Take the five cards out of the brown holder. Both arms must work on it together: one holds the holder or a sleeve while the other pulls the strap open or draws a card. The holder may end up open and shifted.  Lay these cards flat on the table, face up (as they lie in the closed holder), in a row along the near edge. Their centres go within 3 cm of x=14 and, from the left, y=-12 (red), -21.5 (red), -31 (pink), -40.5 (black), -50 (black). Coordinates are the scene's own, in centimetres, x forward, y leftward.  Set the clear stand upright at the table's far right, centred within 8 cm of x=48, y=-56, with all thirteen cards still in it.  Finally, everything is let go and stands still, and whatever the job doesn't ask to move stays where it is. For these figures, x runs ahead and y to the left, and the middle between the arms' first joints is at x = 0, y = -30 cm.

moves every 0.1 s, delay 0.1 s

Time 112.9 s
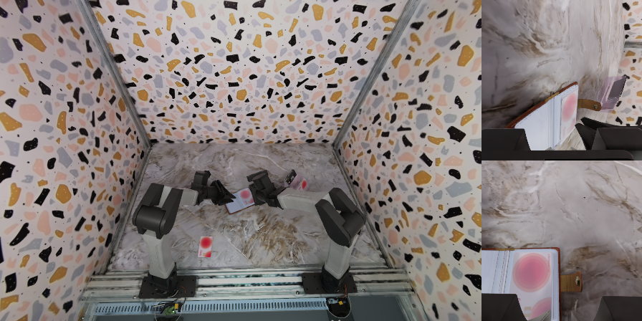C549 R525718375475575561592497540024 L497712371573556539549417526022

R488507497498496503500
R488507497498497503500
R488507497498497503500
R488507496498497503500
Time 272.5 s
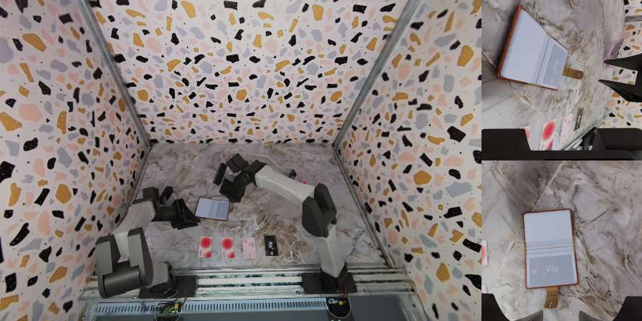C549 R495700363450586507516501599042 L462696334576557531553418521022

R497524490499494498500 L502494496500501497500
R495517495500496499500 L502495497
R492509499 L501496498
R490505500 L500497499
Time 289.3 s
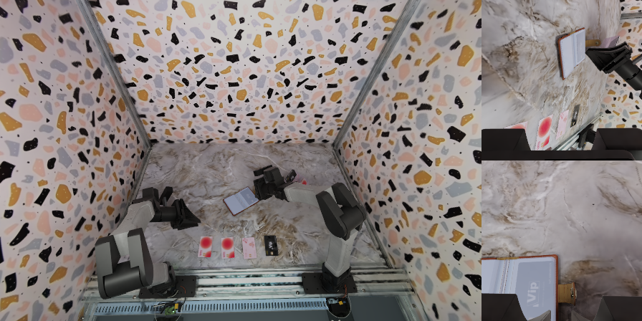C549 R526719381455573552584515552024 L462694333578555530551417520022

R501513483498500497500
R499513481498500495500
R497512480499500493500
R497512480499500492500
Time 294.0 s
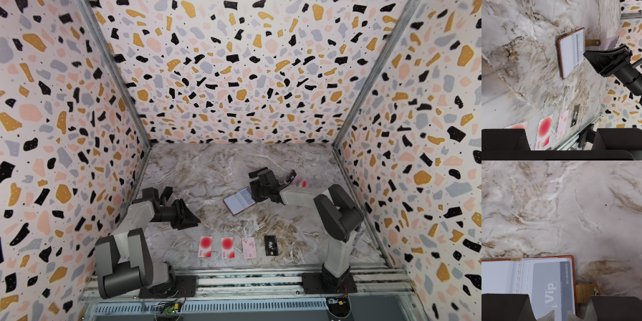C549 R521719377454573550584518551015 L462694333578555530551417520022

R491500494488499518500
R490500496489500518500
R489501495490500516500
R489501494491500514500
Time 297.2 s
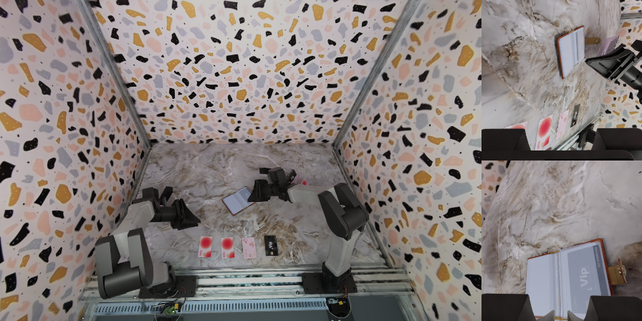C549 R515713370427561532568561540015 L462694333578555530551417520022

R501503500
R502504497
R502505497
R502505497
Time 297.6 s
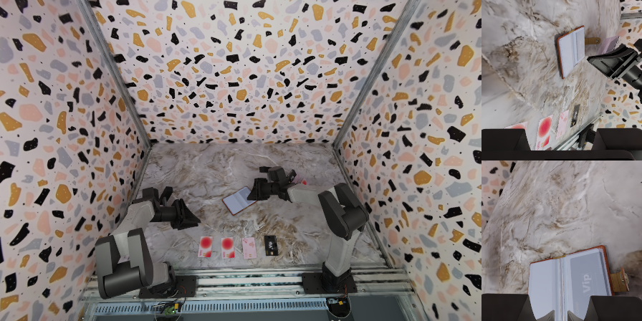C549 R514712371427559533568561541015 L462694333578555530551417520022

R502505497
R502504497
R502504497
R502504497
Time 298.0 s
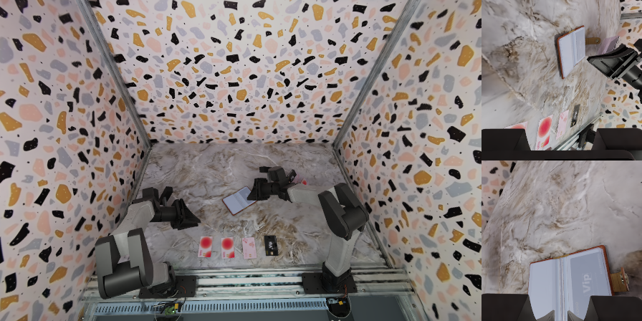C549 R514712371427559533568561541015 L462694333578555530551417520022

R502504497
R509502503501499494509
R515499509504499490509
R518499512506498487505
R519498516509499485500
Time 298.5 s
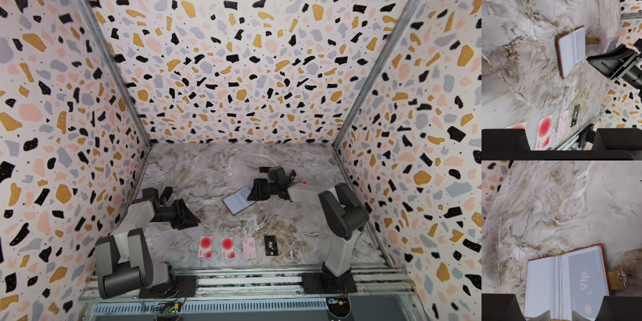C549 R516712372428562532569558544025 L462694333578555530551417520022

R519499517510499484500
R520501516510500482500
R523502519512500479500
R525503522514499477500
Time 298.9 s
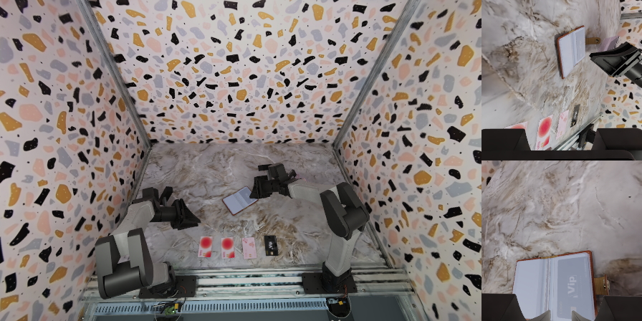C549 R520712376435567536574545551025 L462694333578555530551417520022

R521503518511499481500
R519504516508500484500
R518506514505500487500
R515510510505501488500
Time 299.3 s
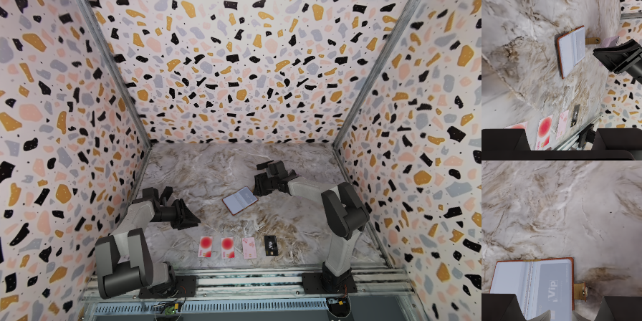C549 R524712380442571541577530556025 L462694333578555530551417520022

R512514508504501489500
R510515505503502490500
R507517503502502490500
R506519501502502490500
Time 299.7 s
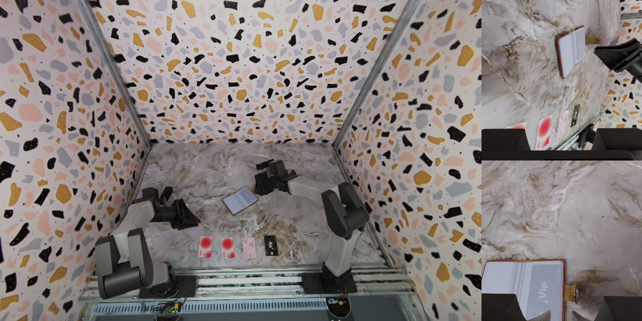C549 R526712382446572544579524557025 L462694333578555530551417520022

R504519500502502491500
R502520498501501492500
R500521497501501493500
R501522497501501493500
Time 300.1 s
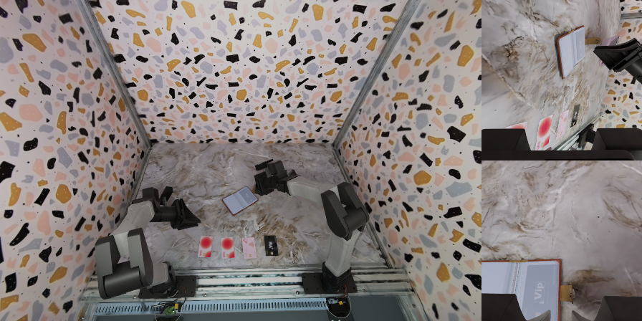C549 R526713382449572546580520557025 L462694333578555530551417520022

R501522498500501494500
R502520499500501494500
R502518500500501495500
R502517500500501495500
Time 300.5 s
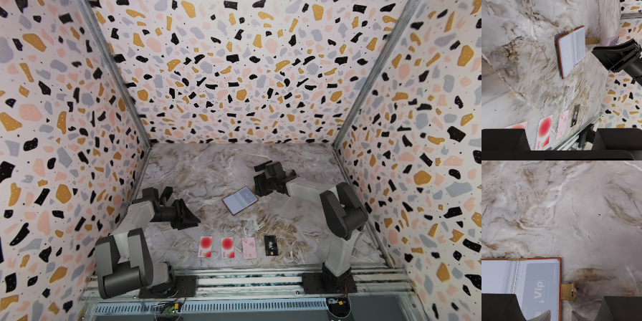C549 R526714382450573547580519557025 L462694333578555530551417520022

R502517500500500495500
R502517499500500495500
R502515499500500496500
R501510499
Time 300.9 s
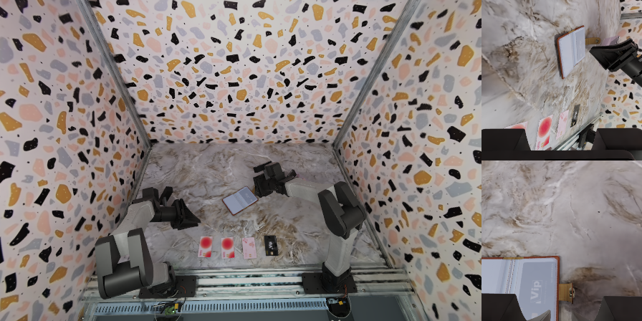C549 R526716382452574546581517557025 L462694333578555530551417520022

R500503500
R500500502
hold
hold
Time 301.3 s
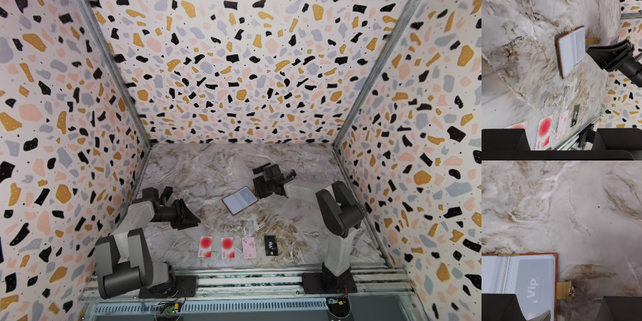C549 R526718382453575547581515557025 L462694333578555530551417520022

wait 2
R500502499
R499503498
R499506498
R500508498
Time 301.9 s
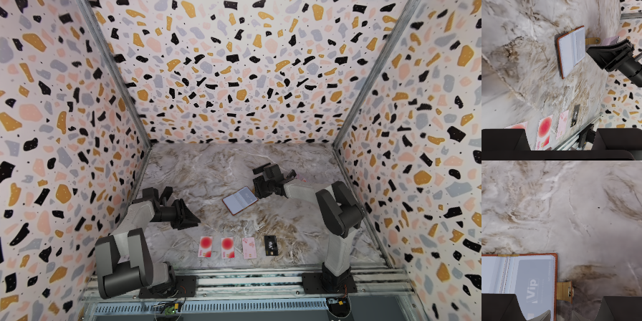C549 R526718382453575547581515557025 L462694333578555530551417520022

R500509497
R501508496
R501510492
R501512489
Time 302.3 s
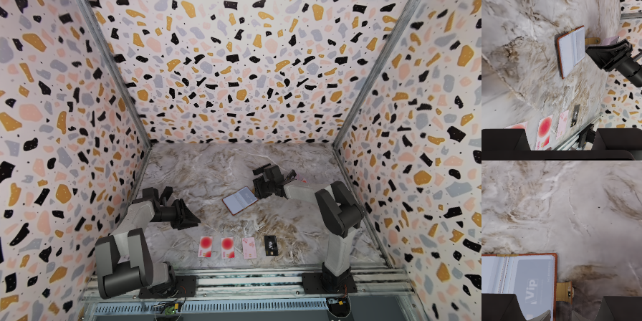C549 R526719382452574548581515557025 L462694333578555530551417520022

R500512487
R498512485497500498500
R495512483497500497500
R493512481497500495500
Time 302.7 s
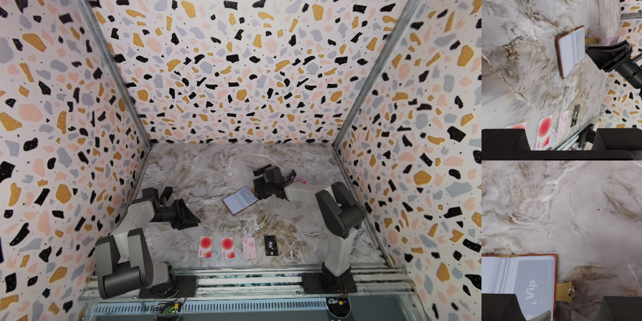C549 R526719382452572551581513557025 L462694333578555530551417520022

R492512480497500494500
R492511481498500493500
R496511483497501493500
R497511485498502492500
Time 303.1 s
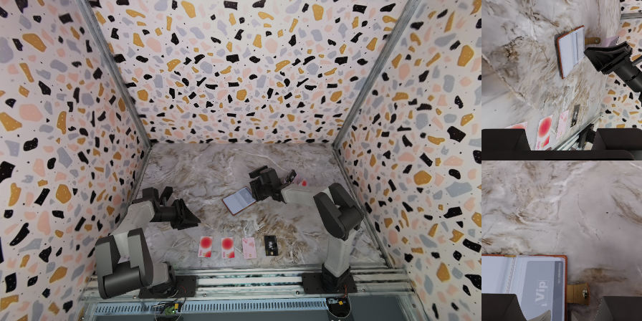C549 R522719380454572553581509559024 L462694333578555530551417520022

R498510486498502491500
R499509488498502492500
R500509489497501493500
R503510491496501495500
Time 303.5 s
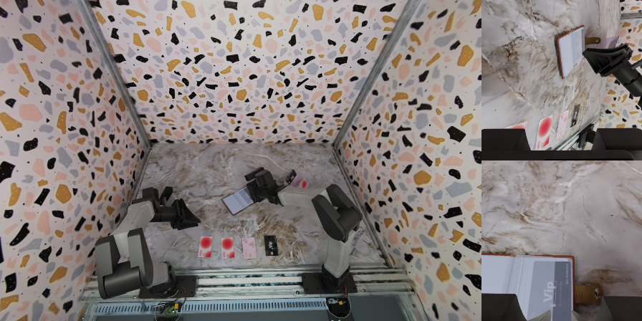C549 R520718379458572556581502558024 L462694333578555530551417520022

R504510492495501495500
R504510492495501496500
R504510492495501496500
R504510492494501496500
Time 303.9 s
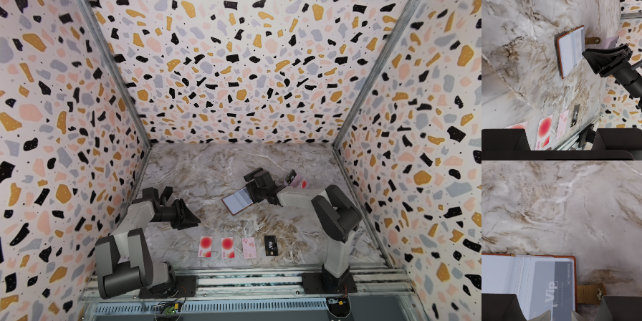C549 R520718378459572556581501558024 L462694333578555530551417520022

R505510492494501496500
R505510492494501496500
R504510492494501496500
R505510492494501496500
R505510492494501496500
R504510492494501496500
R504510492494501496500
R505510492494501496500
R504508491494501496491
R503507490494501496491
R503507490494501496500
R505507491494502496500
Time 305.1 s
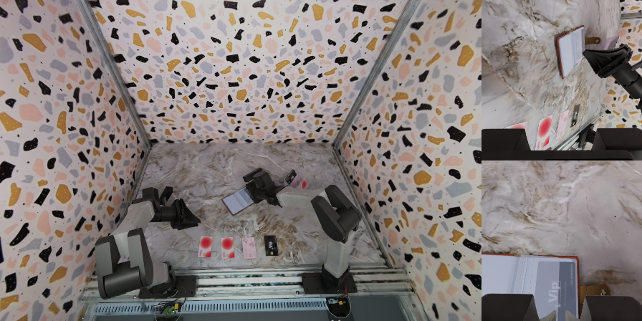C549 R519718378459572556581501558016 L462694333578555530551417520022

R504507490494501496500
R503507490494501497500
R502507491491501500500
R500507491489501503500
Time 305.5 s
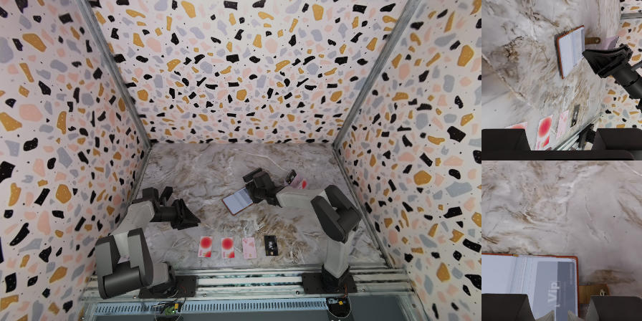C549 R519718378459572557581500558016 L462694333578555530551417520022

R499506491486501507500
R499506492484500511500
R498505493482500514500
R499504493482500515500
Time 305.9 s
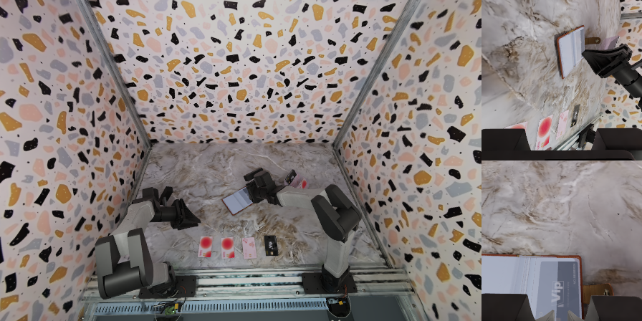C549 R518719377455572553581508558016 L462694333578555530551417520022

R498503494482500515500
R498503494483500515500
R497503494483500514500
R497503494484499514500
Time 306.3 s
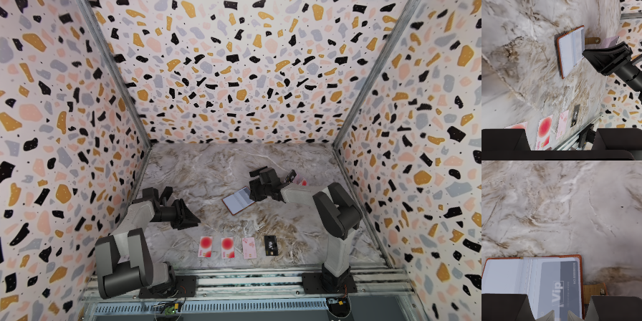C549 R518718378446571545579525556016 L462694333578555530551417520022

R495503492486499512500
R494503491488499510500
R493502490488499510500
R493501490488499510500
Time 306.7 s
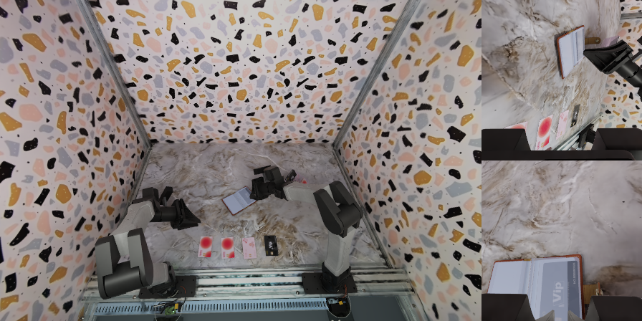C549 R518718378439568541576536553016 L462694333578555530551417520022

R492499489487499511500
R492496488487499512500
R492494488487499512500
R492491488487499512500
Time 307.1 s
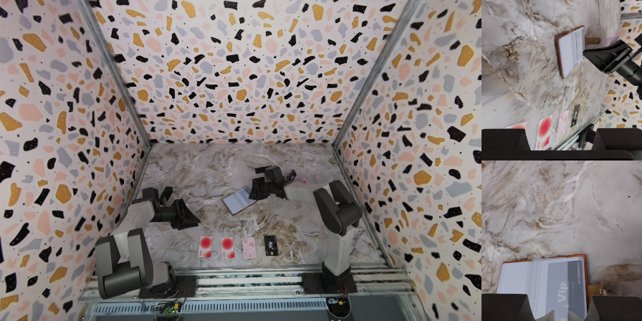C549 R517718376434566536573545551016 L462694333578555530551417520022

R493489490488499512500
R494487491489500512500
R494486492491500510500
R493484492493500508500
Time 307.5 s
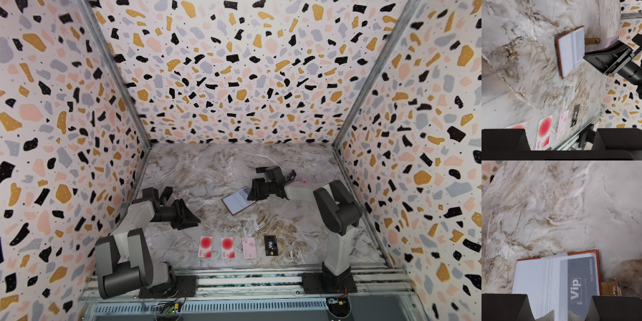C549 R515716374429563531569554548016 L462694333578555530551417520022

R495486494495500506500
R496487496496500505500
R498488497497500504500
R498488498497500504500
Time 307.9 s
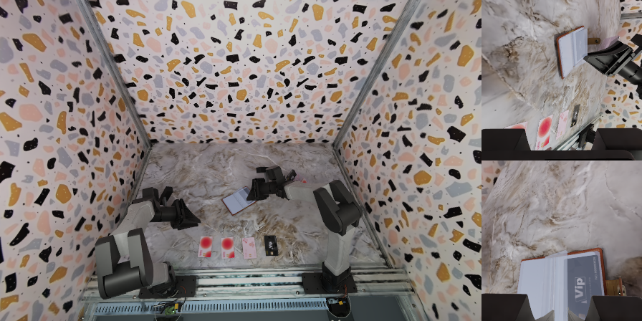C549 R514716373428563529568557546016 L462694333578555530551417520022

R498488498497500504500
R498488498497500504500
R498488498498500504500
R498489498499500503500
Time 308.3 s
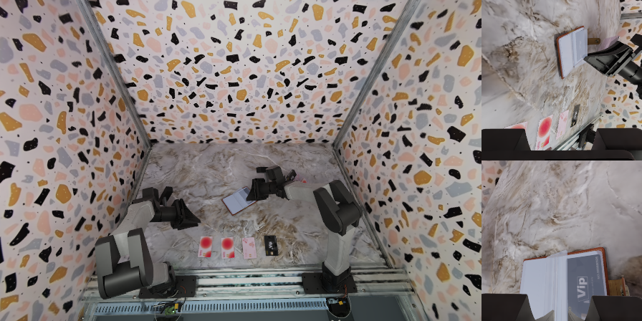C549 R513715372427562528567559545016 L462694333578555530551417520022

R499490500
R500492501
R501493501
R501496501
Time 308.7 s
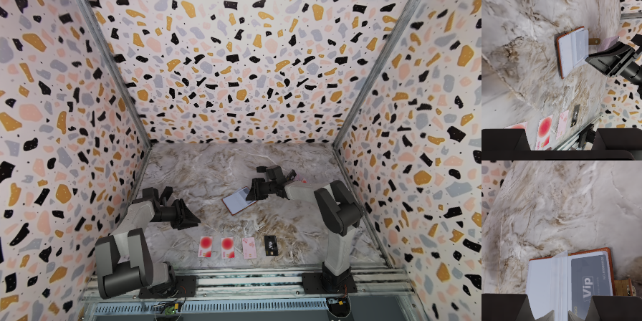C549 R513713372425560527566561545016 L462694333578555530551417520022

R502499501
R502501501
R502502501
R502502500
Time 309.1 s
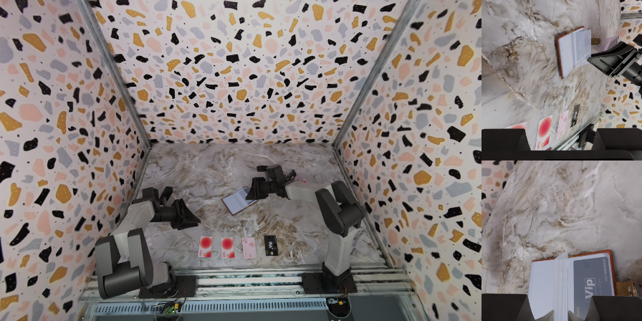C549 R513712372425560528565561545016 L462694333578555530551417520022

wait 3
R496497496
R492493493
R487490490500500499500
R484488489501500498500
R479490487503500496500
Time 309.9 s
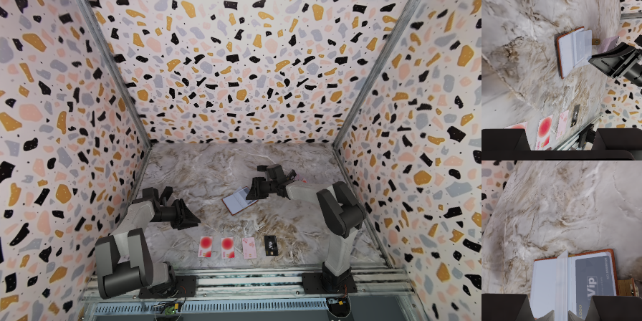C549 R512710370425560527565561544016 L462694333578555530551417520022

R477491486504501494500
R476491488505502494500
R476489491506503494500
R478487494506503494500
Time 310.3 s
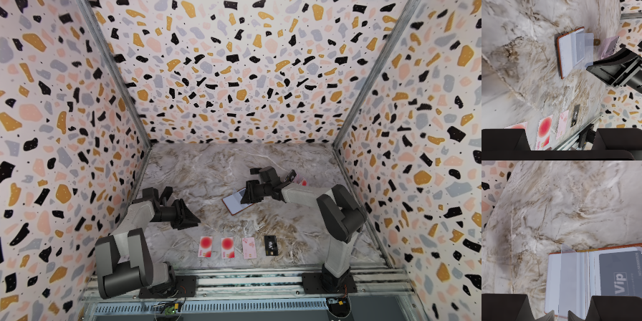C549 R505708364427563526567557548016 L462694333578555530551417520022

R479486495506504494500
R483483497506504493500
R487480498506504493500
R501479507505503495500
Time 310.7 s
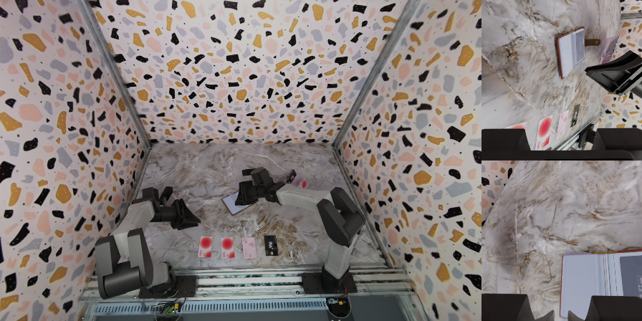C549 R500705361430566529569552549016 L462694333578555530551417520022

R514479514504503497500
R529482523505503494500 L509501511500498500500
R541485532508503490500 L518502522500495500500
R546492535510502488500 L528504535501492500500
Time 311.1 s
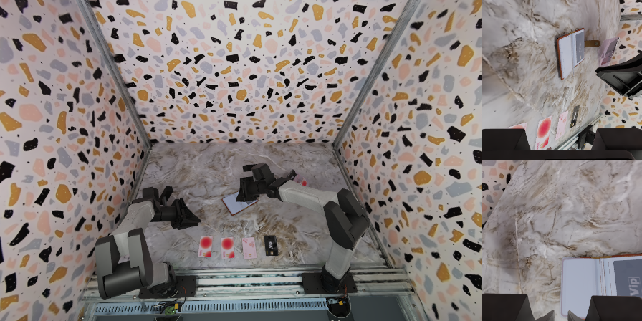C549 R503699364433567532573549549016 L463694334578555531551416521022

R547500534511500487500 L533506543500489500500
R543510529509499488500 L534506551500486500500
R538517526507499489500 L534506556500484500500
R526523520506498492500 L535508557499483500500
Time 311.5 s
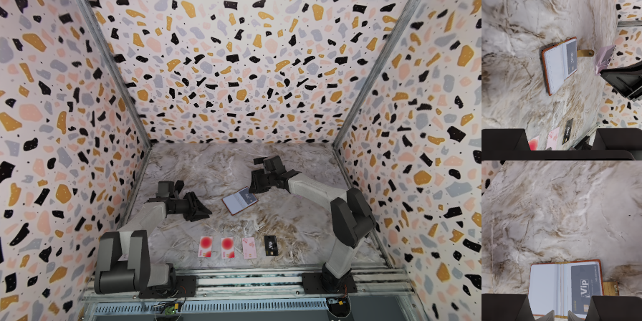C549 R517699374440570539578539549016 L474695344576555534550416522022

R516531515504498494500 L536508557499483500500
R507536508502497495500 L536504557501484500500
R502540506501498496500 L537499558503486500500
R501539505501499497500 L537497554504489499500
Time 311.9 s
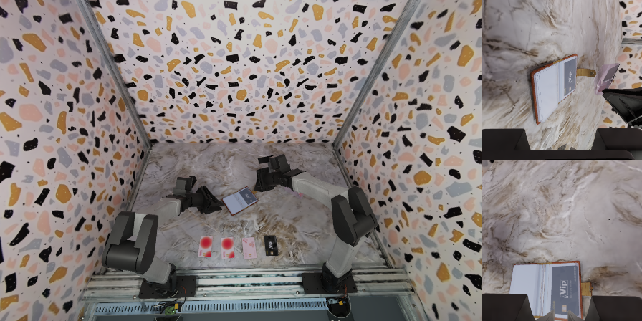C549 R523703378443572540579534551016 L488700358571558540549418531022

R500535507502499498500 L537498548504492499500
R499532508503499498500 L530507538503494499500
R498530509503499499500 L524515530502495500500
R498530507503499498500 L512522519501495500500
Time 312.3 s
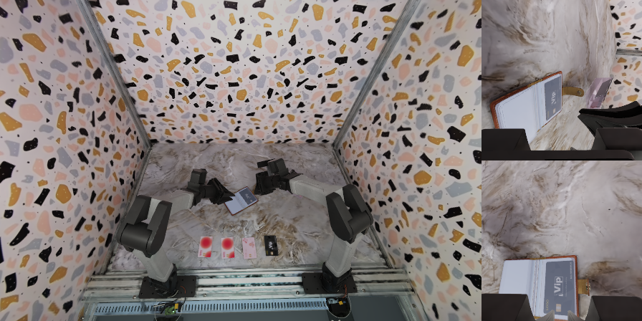C549 R523708377443572539579534551016 L497701368570556544547417531022

R499529506503500498500 L504524511501496500500
R499527505503500498500 L499521506502497499500
R498525505 L497521501
R497523505 L496522497
